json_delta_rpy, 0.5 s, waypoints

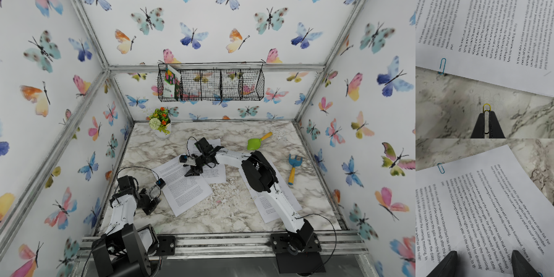R 357 178 16, -11 76 -63, 99 16 3, 60. L 180 301 45, 34 -36 -87, -72 -70 1, 6. Camera -122 73 873, 63 -2 -77, -2 -100 0

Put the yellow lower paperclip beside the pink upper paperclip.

{"right": {"position": {"x": -0.6, "y": -6.4, "z": -13.4}, "rotation": {"roll": -2.7, "pitch": -0.2, "yaw": -0.4}, "grip": 0.63}, "left": {"position": {"x": -6.5, "y": -118.9, "z": 11.5}, "rotation": {"roll": 0.4, "pitch": 0.1, "yaw": -11.9}, "grip": 0.00}}
